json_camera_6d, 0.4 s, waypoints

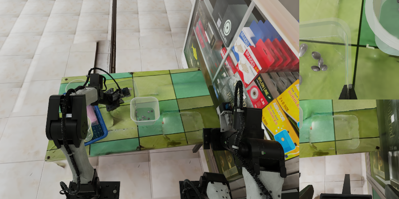R 240 127 631, -2 4 100, 100 -3 2, 93. L -146 13 934, 56 15 82, 28 90 -35, 1. Camera 825, 2 -54 -84
{"right": {"position": [0.240, 0.127, 0.631], "rotation": [-0.032, -0.999, 0.044, 0.999, -0.031, 0.024], "gripper": 0.093}, "left": {"position": [-0.146, 0.013, 0.934], "rotation": [0.783, -0.419, -0.459, 0.275, 0.896, -0.349], "gripper": 0.001}}

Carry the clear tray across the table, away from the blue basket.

{"right": {"position": [0.240, 0.127, 0.631], "rotation": [-0.031, -0.999, 0.043, 0.999, -0.030, 0.023], "gripper": 0.094}, "left": {"position": [-0.095, -0.055, 0.886], "rotation": [0.786, -0.417, -0.456, 0.272, 0.897, -0.350], "gripper": 0.000}}
